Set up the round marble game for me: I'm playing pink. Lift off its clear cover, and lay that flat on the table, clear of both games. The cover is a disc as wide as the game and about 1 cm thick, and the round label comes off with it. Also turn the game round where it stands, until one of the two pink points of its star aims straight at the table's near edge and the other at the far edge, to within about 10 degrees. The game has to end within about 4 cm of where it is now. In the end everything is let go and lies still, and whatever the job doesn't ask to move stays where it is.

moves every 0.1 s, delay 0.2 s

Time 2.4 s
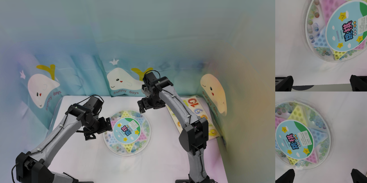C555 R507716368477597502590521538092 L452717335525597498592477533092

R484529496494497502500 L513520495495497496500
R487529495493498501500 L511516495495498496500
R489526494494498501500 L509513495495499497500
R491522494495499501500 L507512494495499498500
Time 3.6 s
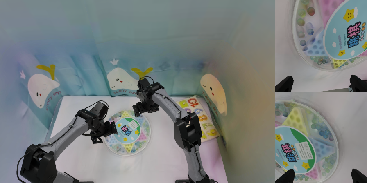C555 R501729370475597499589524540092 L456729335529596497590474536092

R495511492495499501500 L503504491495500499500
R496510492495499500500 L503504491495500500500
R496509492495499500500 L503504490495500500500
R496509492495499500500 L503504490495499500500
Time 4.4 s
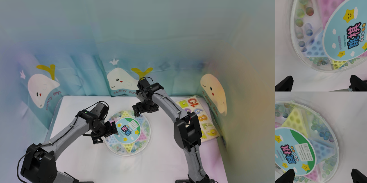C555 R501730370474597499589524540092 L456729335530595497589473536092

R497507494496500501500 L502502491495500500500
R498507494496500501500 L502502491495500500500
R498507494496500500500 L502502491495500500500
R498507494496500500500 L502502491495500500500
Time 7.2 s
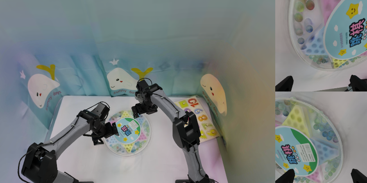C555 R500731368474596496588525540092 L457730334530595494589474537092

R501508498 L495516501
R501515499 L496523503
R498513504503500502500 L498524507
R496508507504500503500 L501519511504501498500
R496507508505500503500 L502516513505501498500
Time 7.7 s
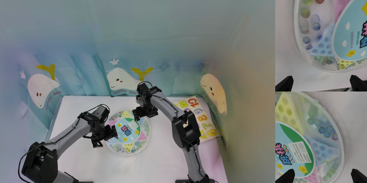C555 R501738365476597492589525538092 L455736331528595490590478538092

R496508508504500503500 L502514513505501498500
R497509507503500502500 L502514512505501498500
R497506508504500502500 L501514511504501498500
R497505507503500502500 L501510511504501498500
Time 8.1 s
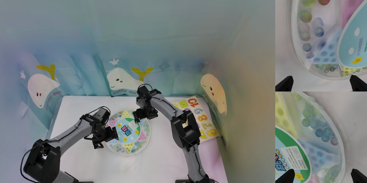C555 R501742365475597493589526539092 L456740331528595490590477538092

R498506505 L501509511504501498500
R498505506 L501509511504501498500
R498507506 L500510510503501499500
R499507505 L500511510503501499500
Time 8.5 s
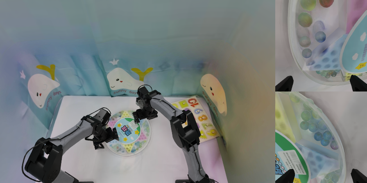C555 R501744366475597494588526539092 L456743331529595491589476538092

R499505505 L500508509504501499500
R499502505 L500505509504501499500
R498500506 L500503509504501499500
R499499505 L500502510504501499500
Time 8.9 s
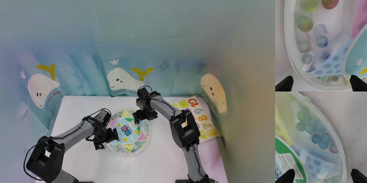C555 R501746366475597493588526539092 L456745331529595490590477538092

R499499505 L500502509503501499500
R499499505 L500502509503501499500
R499499504 L500502509503501499500
R499500505 L499502509503501499500
R499499505 L500501509503501499500
R499499504 L499502509503501499500
R499499504 L500502509503501499500
R499499504 L500501509503501499500
R499499505 L500501509503501499500
R499499504 L500501509503501499500
R500499504 L500501509503501499500
R500499504 L499501509503501499500
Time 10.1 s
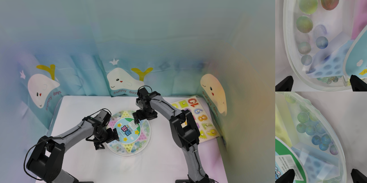C555 R500746366474596494588526539092 L456745331529595491589477538092

R500499503 L500501508503501499500
R500499503 L500500507503501499500
R500499503 L501500506
R500499503 L500500505
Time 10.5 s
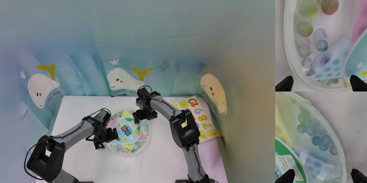C555 R500746366474596494588526539092 L456745332529595491590476537092

R500499504 L500500504
R500499503 L500500504
R500499503 L500500504
R500499502 L500500504
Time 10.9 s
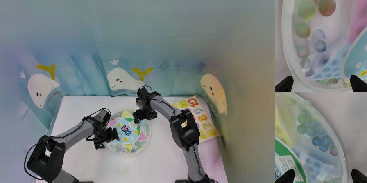C555 R500746366474596495588526539092 L456745333529595492590476537092

R493497496499498503500 L506498510505501496500
R485496490496497506500 L512496516508501493500
R478494484495496509500 L518494521510502490500
R474493480494495510500 L521491524512502489500
R476489482495495510500 L522486526512503489500
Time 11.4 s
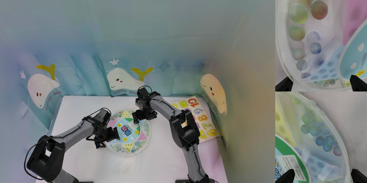C555 R498746365471595492587530540092 L458745335533594495589471536092

R473483480495495512500 L527480534516503487500
R475481478497498513500 L525478539516506487500
R476479476498502514500 L523476544517510487500
R479478472500508515500 L519477549517516487500
R481477468500514515500 L516479553517521488500
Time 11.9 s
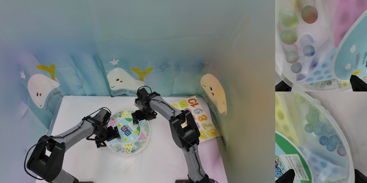C555 R498746365469595495587530539092 L458745335534594493589470535092

R480476465500517515500 L517480555517525488500
R476474468502519515500 L518481552517528488500
R471471473505520516500 L521482546515529488500
R466469477507521517500 L523483541513530488500
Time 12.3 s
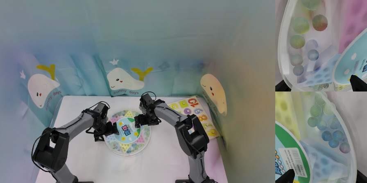C555 R502746356468595502593530523092 L454745344533594489593470521092

R462467480508522519500 L526483539511529488500
R459465483509522520500 L528484536509528488500
R455463487510523521500 L530484530507528488500
R452462491512524521500 L532485523504527488500
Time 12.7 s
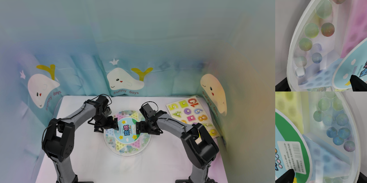C555 R503746346472595512596528501092 L454746355530594485595469497092

R449461494513526522500 L534486517501527488500
R447460498514527522500 L534488510498526489500
R448460505513525522500 L533489501496523490500
R451461513514522521500 L531489492494520492500
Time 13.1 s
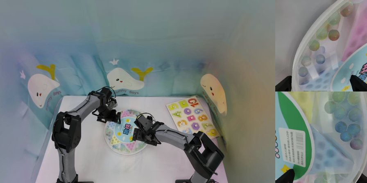C555 R499746336476595521594528480092 L457745367529595485591468472092

R467467516511517516500 L522491490495514495500
R481473514509512510500 L513492493498509498500
R496479509505507504500 L500491499502505503500
R508484501502505498500 L490489508506502506500
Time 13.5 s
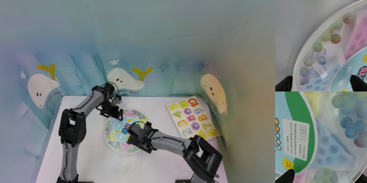C555 R494746332477594524589530465092 L460745371528594483586467460092

R511485499501503496500 L488489511507502507500
R512480499505500496500 L489485507507503506500
R511474499509498498500 L493481502507504503500
R509467502516493500500 L496478499507505501500
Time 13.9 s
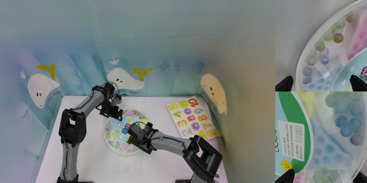C555 R496746331479595523588529463092 L458745372525596485586471458092

R508465504522489501500 L497475498507506500500
R507466507526487501500 L498471498508507499500
R502465511529486502500 L499470499509507499500
R499463514531486504500 L500470498509507499500
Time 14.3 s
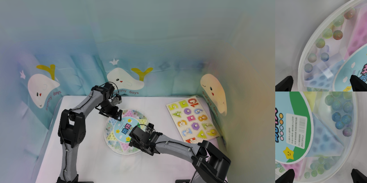C555 R498741327476592531591532474092 L458743371525596486584472454092

R497460515532486505500 L500471498509507498500
R497459514533486506500 L501471498509507498500
R497457514533486507500 L501471498509507497500
R498457512533486507500 L502471499509508497500
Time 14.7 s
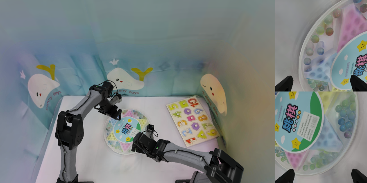C555 R499736327468584545593537497092 L458738371526596490581472448092

R498456510533487507500 L503470499509508496500
R500460507533487507500 L503469501510508496500
R502464504533487508500 L503467503511507496500
R503473504533488508500 L504467504511507496500
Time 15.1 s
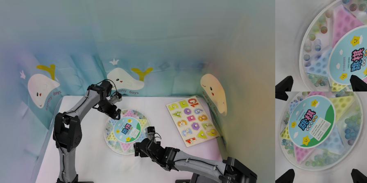C555 R500731325457571556590538522092 L458734371527596493577474441092

R500478505533488508500 L504467505511507495500
R496483507531488508500 L504477504510507496500
R493482510529490509500 L504484503510506496500
R490478512526491510500 L504488502509506496500
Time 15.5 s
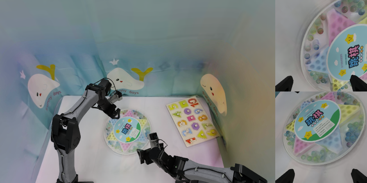C555 R504736322447559561585530544092 L458731371528596496573476436092

R487477513523493511500 L504490501508505496500
R486475511521493511500 L505489503509505496500
R487473512519495512500 L505487504509504496500
R489469512515497512500 L505487504508503496500
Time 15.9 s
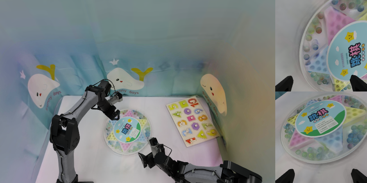C555 R504740322441550563579522557092 L458733371529596497570476432092

R490467511512499512500 L505488504506502497500
R491468510510501511500 L504490503505502497500
R494474509508501509500 L504492502503501498500
R495478508507502507500 L503492501503501498500
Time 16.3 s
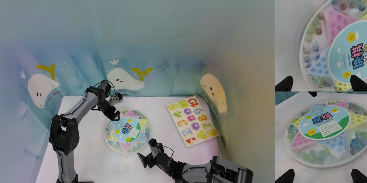C555 R503739323437544564576521561092 L458734371530595498568477431092

R496480508506502506500 L504491501503501498500
R497481508506502506500 L503491501503501498500
R497481507506502506500 L503491501503501498500
R497481507506502506500 L503491501503501498500
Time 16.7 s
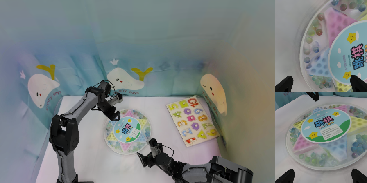C555 R502738323436542564576521562092 L458734371530595498568477431092

R497482507506502506500 L504491500503501498500
R497482507506502506500 L504491500503501498500
R497482507506502506500 L503491501503501498500
R497481507506502506500 L502491501503501498500
R497481507506502506500 L502491501503501498500
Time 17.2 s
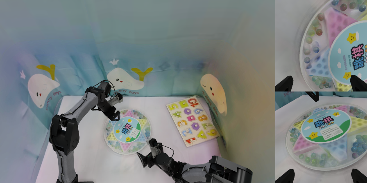C555 R502738323436542564576521562092 L458734371530595498568477431092

R497481507506502505500 L503491501503501498500
R497481507506502505500 L503491500503501498500
R497482507506502505500 L503491500502500498500
R498482507505502506500 L505491508502501498500
R497481507505502506500 L507491516
R497482507505502506500 L508497517500502499500
R497481507506502505500 L506509512496503500500
R497481507506502506500 L502521499492503502500
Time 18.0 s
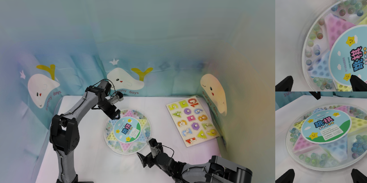C555 R502738323436542564576521562092 L460731376532595503567480429092

R497481507506502506500 L500523493491502502500
R497482507505502506500 L500517493493502502500
R497482507505502505500 L500511495495501501500
R497482507505502505500 L500511495495501501500
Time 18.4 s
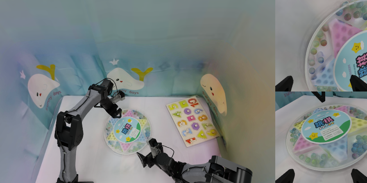C555 R502738323436542564576521562092 L460738376530595497566477429092

R498482507505502505500 L500512494495501501500
R498482507505502505500 L500513493495501501500
R498482507505502505500 L499514492495501501500
R498482507505502505500 L499515492495501501500
